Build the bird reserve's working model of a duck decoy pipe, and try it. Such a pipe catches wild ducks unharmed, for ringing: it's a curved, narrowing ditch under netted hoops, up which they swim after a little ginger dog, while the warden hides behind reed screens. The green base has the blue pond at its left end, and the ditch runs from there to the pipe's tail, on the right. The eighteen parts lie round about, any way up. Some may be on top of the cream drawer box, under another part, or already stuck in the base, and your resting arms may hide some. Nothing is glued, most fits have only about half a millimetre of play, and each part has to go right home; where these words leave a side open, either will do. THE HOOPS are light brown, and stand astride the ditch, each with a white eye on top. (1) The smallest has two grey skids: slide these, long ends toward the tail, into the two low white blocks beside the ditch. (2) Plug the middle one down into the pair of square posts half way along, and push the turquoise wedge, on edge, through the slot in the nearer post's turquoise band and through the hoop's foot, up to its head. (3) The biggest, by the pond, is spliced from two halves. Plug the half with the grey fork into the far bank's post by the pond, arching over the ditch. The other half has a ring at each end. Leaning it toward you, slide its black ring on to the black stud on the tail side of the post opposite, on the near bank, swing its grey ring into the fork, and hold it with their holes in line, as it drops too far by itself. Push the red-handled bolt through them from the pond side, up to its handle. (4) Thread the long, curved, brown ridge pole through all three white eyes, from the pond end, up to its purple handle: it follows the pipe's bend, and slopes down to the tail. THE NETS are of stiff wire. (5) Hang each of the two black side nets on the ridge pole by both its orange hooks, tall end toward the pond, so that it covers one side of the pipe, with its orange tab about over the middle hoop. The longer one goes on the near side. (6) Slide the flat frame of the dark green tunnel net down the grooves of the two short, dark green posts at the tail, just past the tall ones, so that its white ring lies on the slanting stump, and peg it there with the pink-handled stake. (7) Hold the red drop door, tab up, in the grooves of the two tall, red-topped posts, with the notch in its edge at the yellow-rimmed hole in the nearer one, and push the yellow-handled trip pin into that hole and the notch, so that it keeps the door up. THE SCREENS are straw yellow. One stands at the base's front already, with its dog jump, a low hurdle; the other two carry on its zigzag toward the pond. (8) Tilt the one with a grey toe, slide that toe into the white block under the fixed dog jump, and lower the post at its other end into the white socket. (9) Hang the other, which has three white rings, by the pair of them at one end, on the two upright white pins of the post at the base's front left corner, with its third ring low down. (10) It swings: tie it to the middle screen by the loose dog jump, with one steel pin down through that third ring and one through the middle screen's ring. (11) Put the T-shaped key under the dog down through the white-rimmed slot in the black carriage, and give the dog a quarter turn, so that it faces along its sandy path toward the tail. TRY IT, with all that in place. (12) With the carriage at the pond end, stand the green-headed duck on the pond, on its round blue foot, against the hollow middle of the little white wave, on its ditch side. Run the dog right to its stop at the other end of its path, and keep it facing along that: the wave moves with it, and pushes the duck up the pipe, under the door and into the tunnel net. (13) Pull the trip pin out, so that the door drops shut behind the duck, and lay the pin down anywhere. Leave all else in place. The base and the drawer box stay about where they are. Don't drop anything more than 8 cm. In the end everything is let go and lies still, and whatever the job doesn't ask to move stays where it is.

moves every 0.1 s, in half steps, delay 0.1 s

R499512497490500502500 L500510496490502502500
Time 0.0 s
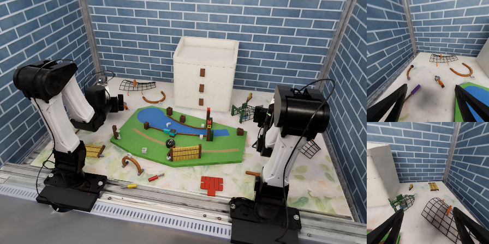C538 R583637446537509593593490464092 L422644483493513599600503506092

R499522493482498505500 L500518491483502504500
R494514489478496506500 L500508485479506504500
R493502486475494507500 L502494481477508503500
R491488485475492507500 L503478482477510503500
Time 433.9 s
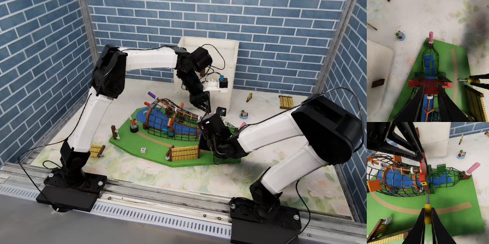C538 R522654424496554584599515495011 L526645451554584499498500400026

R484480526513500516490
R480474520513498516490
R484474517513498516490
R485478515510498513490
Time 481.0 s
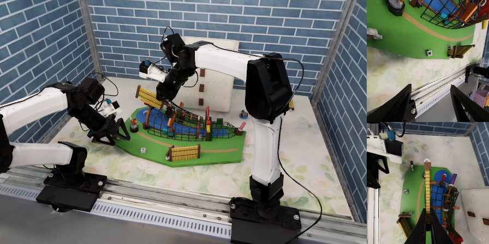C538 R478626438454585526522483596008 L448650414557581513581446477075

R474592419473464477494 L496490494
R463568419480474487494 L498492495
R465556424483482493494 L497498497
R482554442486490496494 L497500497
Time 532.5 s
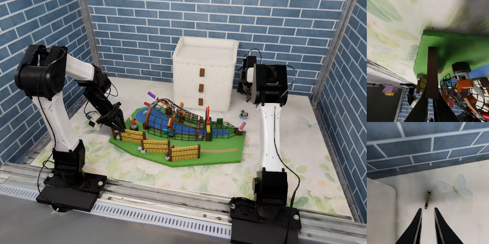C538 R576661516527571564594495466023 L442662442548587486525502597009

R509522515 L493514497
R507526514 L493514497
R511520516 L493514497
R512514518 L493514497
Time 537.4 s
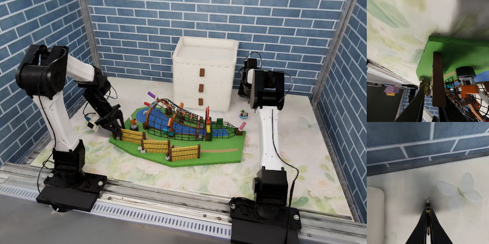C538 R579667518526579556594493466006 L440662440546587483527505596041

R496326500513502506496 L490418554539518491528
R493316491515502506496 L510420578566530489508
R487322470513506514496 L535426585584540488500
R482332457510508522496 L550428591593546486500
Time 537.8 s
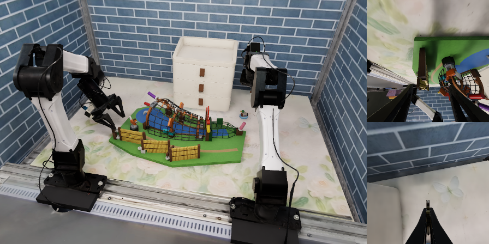C538 R578646515524579556594496465006 L438653449547588496535485592069

R469354441507516538496 L566420590598550486500
R462368431506522551496 L573414588600550485500
R451398422499526563496 L577402579603550484500
R445416422498530571496 L580394572603550484500
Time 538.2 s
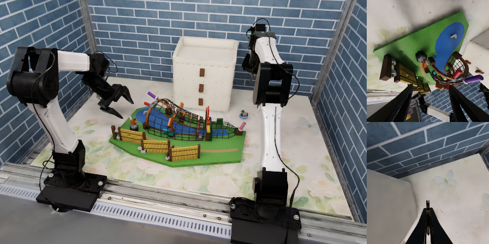C538 R573628504513585552589514456006 L448645459553583520554449567069

R430434424493532576496 L582380562604550482500
R419448421489530580496 L586368557606550483500
R411454433490524574496 L586356542608548482500
R411460444491518566496 L587344531611548480500
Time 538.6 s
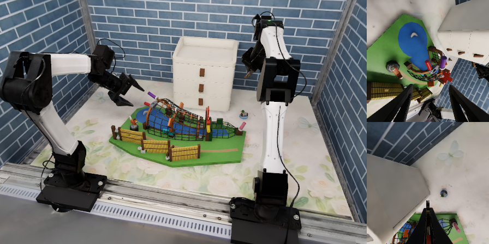C538 R563621490489590542571537440006 L459632465563567539562426526069

R417456460495514557496 L582332516612546479500
R418454467497510551496 L580320506614544478500
R417446471502506551496 L579324495608540477500
R407442468502500551496 L575330487602536477500
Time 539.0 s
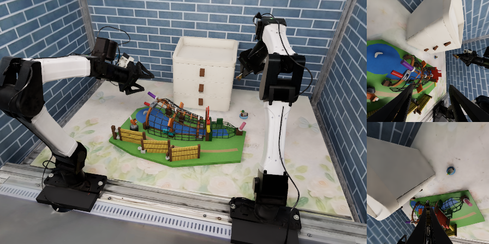C538 R554619481469588536554547430006 L471615465576543549558421479069

R390428461504496556496 L568368488579528480500
R379416456505492559496 L560402493557520483500
R370410448505486563496 L538428497539512486500
R367402449509482565496 L521442502529506489500
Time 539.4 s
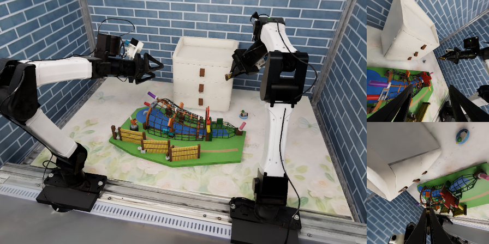C538 R540612471447579530540555426006 L481604463584527547549426454069

R367402451511478566496 L508448506524502491500
R366400453513474565496 L507450503522502490500
R361410473517470562496 L506452502521502492500
R358418491520468559496 L506452502521504492500
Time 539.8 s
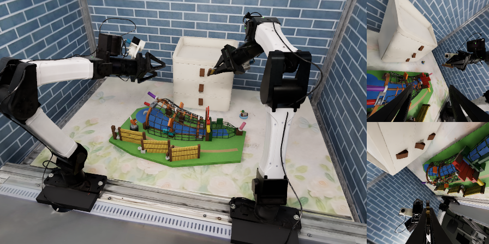C538 R522602461424561522529563428006 L481603463584525548549427453069

R363452530522472549496 L506456501518502493500
R371484562521478537496 L504462500514502493500
R383504574512482533496 L503468499511502494500
R391524575501484529496 L501476498506502496500
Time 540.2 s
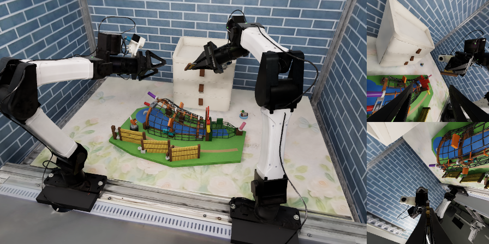C538 R505600462413547515525569432006 L482601463585521548547429448069

R417506551498486525496 L499482497
R438474523504488521496 L499486497
R460454511512490518496 L501490498
R473452512517492516496 L501494498
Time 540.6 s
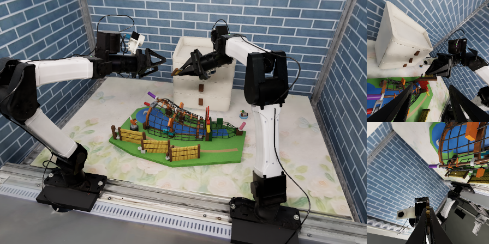C538 R494607467409541507523563426006 L482598463585519549546429446069

R481458514519494512496
R483464514518494510496 L498504499
R484466513518494510496 L498506499
R484466513518494510496 L500506500
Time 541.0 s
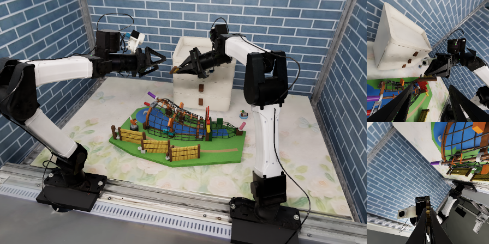C538 R493605467408539507522564427006 L482597463586518548545429445069

R486474512517494507496 L501506498
R490486509511496505496 L500506500
R494498508506498502496 L500504500
R497510507
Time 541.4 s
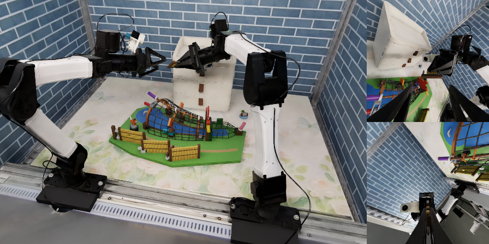C538 R491600468407535507521570432006 L482598463586519548545429446069

R500512504
R499508502
R500504500
hold
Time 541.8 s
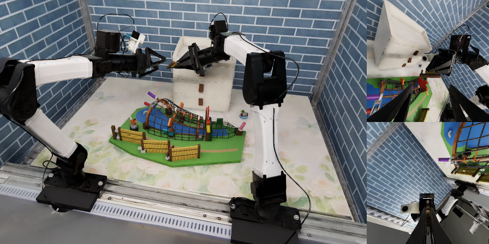C538 R491601469407535507521570432006 L482598463586519547545429446069

hold
L509500508503498499500
L521500518
L518500519
L524502521
L521504518501494498500
L523502518502494496500
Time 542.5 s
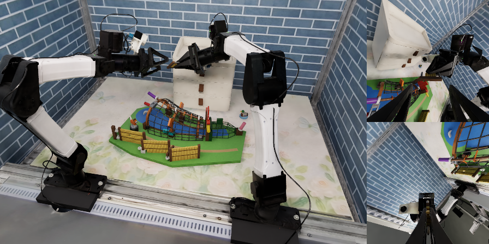C538 R491601469407535507521570432006 L485599464586520547546429446069

L517500516503496497500
L516500518
L517502516
L520502515501498498500
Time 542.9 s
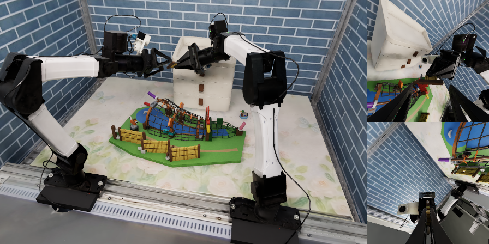C538 R491601469407535507521570432006 L487599465586519548546429446069

L520504515
L516502513
L510502511
L507502509
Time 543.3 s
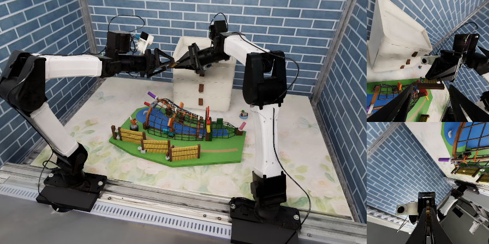C538 R491601469407535507521570432006 L489600466586520547546429446069

L505500509
L505500509
L505502509
L506502507
L503500503
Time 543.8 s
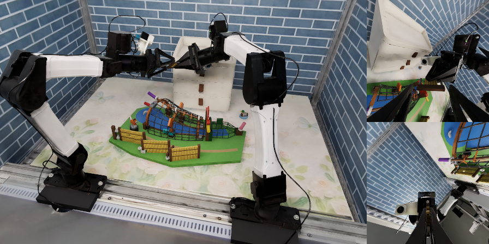C538 R491601469407535507521570432006 L489600467585519548546429447069

hold
hold
hold
hold
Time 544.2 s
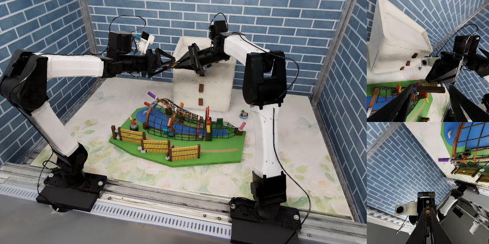C538 R491601469407535507521570432006 L490600467585519549546429447069

hold
L500502500500500500460
L500502500500500500460
L500502500500500500460
L500502500500500500460
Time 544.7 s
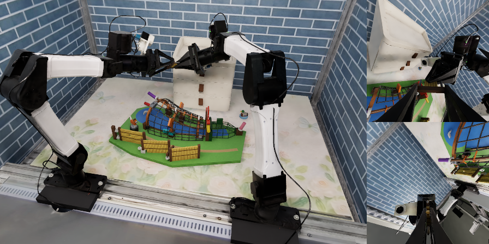C538 R491601469407535507521570432006 L490600467585519549546429447052

L500502500500500500460
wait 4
R500500500500500500517
R500500500500500500517
R500500500500500500514
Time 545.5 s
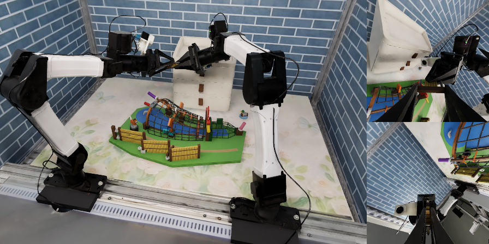C538 R491601469407535507521570432014 L490600467585518549546429446052

L500504500
L500504500
L498506499
R516500494498498499500 L500504500
R532498488 L500504500
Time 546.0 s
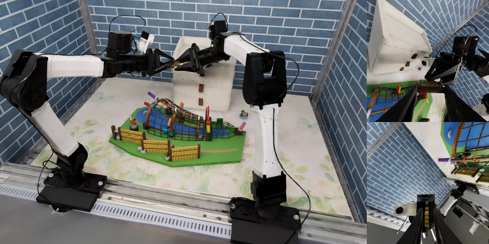C538 R491602469407536507521570432021 L490599468585518549546429446052

R555492484499496497535 L500504500
R574480484501496498535 L500504500
R596462500518498493519 L498504499
R603450514535496489500 L498504499
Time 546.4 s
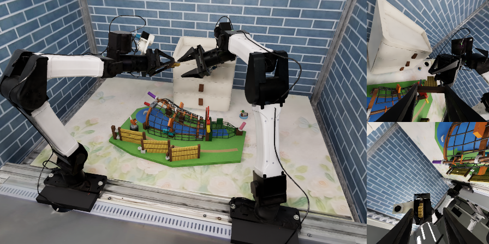C538 R500601468408539508524569432056 L490599467585518549546429446052

R603460534556494481500
R602480546567492470500
R601510555577492459500
R602524562584490451500
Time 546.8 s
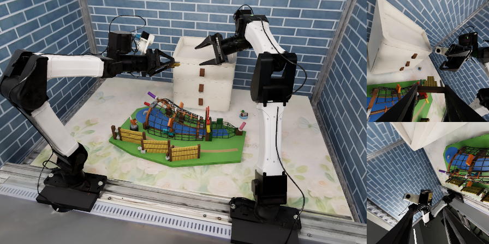C538 R516593474413544520533585459056 L490599467585518549546429446052

R605544561585488445500
R609552565589486440500
R615568556584486436500
R617580546579486434500
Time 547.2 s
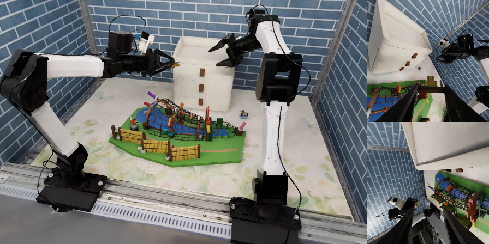C538 R531604481424555533556582492056 L490600467585518549546429446052

R611560531574484436500
R604532526575482437500
R598520525575480437500
R597528522572480435500
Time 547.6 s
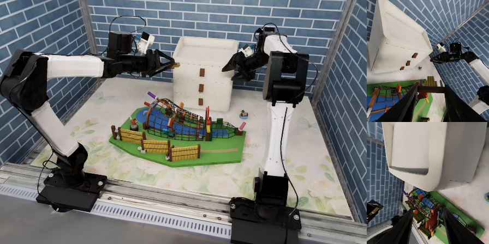C538 R546621482437565543576562517056 L490600467585519549546429447052

R599548519565480435500
R602564516561482435500
R599572512554482436500
R596574511551482437500
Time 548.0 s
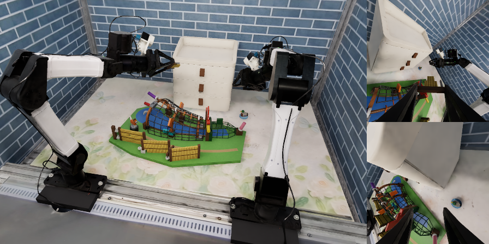C538 R558638480451571551587534536056 L490600467585519549546429447052

R587574511549484438500
R579576508545484441500
R555574513536488452500
R536574522529492464500
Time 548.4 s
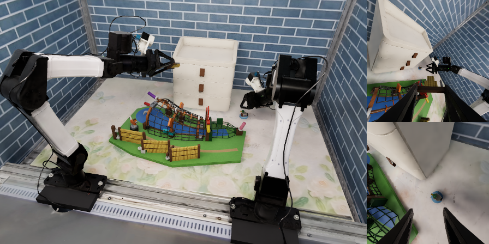C538 R567658475464575556588508547056 L490600467585519549546429447052

R524542530523496477500
R519524526514498487500
R517504521510500491500
R513494516509502495500
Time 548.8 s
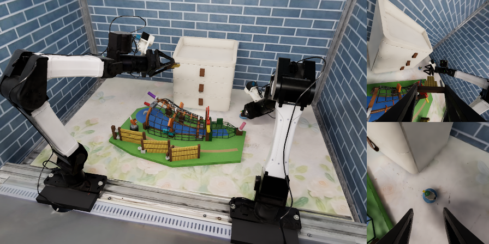C538 R570664477469574560587496550056 L490600467585519549546429447052

R512496514505502498500
R509498510
R508500508
R504500506
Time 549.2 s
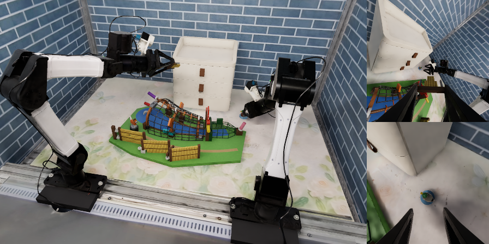C538 R570663478470573562587494549056 L490600467585519549546429447052

R503500503
R503498503
R502496505
R500496504
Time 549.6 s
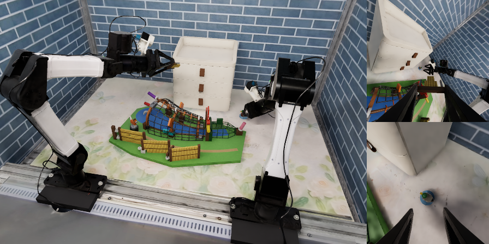C538 R570664478470573561587494549056 L490600467585519549546429447052

R501496503
R501496503
R501496503
hold
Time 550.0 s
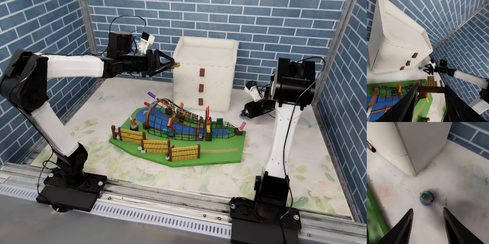C538 R570663479470573562587494549056 L490600467585519549546429447052

hold
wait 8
R494518499
R486534503496498500500
R486532503 L500518500509502515490
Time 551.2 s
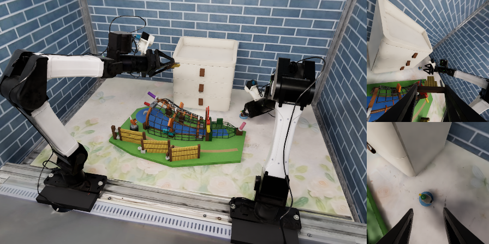C538 R570664479470573562587494549056 L490600467585519549546429447052

R491524500 L499536497518506529490
R492504503 L500558491530514552490
R493496506 L503572484539522567490
R493496506 L504572476545530576490
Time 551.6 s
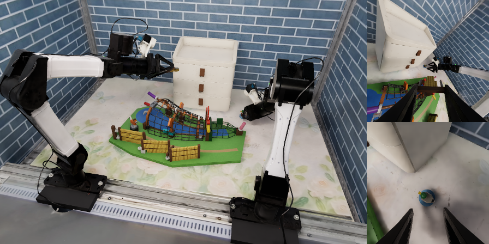C538 R570668478469574560587496550056 L489607465583529547555444438052

R493496506 L504572476548538580490
R494496504 L497574471547544582490
R497498503 L492578468545550583490
L484576461543556582490
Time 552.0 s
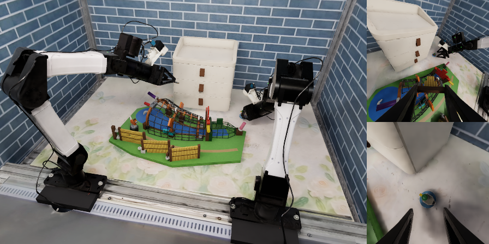C538 R569668479469574560586495550056 L490617460577548541555482418052

L480572456541560581490
L474566454538566578490
L469560452535570576490
L465556450532574573490
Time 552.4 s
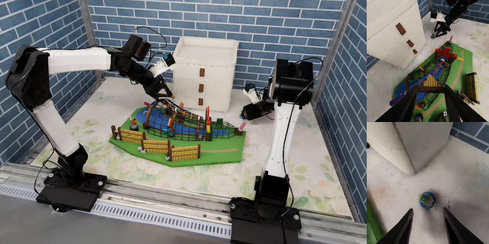C538 R569667479470574561587494550056 L487625453568565533533512406052

L460552446528576571490
L456548442523580569490
L453544443519582567490
L448536443515586565490
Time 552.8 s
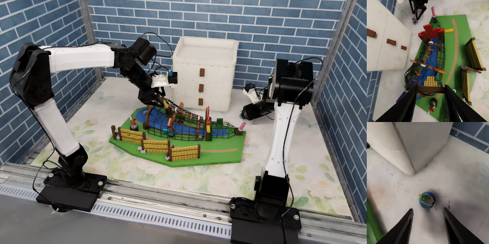C538 R569667479470574561587494550056 L481633444552583521486532406052

L446532439512588564490
L439526439506590561490
L437522438502592560490
L433518438499592558490
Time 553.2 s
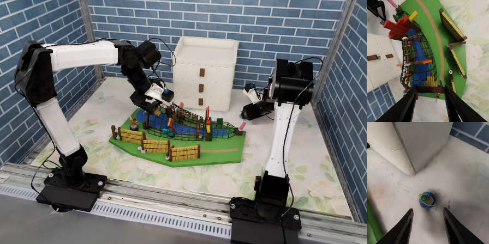C538 R569667479470574561587494550056 L473636437534593510441529425052

L433514438495594557490
L439516445493590551490
L446516453493588547490
L462536466492562534490
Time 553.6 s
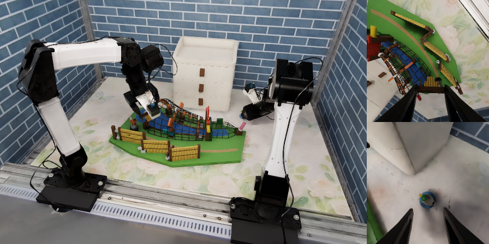C538 R569668479470574561587495550056 L466637431517598502413516453052

L476554474491540525490
L475564476489522519490
L474568475488512519490
L482546481489508515490
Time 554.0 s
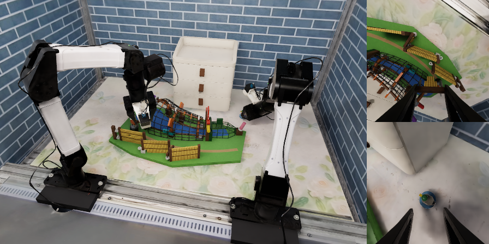C538 R569668479470574560587495550056 L461645428507600499404507472052

L488526486491504511490
L492514488492504509490
L491512485490504509490
L489512484489504510490
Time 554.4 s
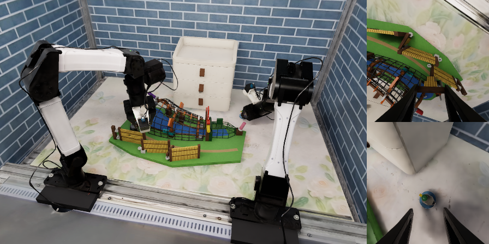C538 R569668479470574560587495550056 L462646429507600499404507473052

L487512484489502510490
L487510484489502510490
L491504485492502508490
L494500489494500504490
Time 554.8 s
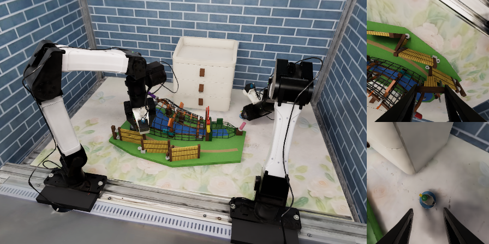C538 R569668479470574560587495550056 L460648427503600496404502474052

L498498495
hold
L504498502
L504498502
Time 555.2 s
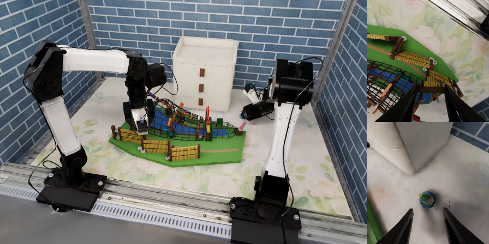C538 R569668479470574560587495550056 L459648426501600494403500474052

L506496502
L504496502
L504498502
hold
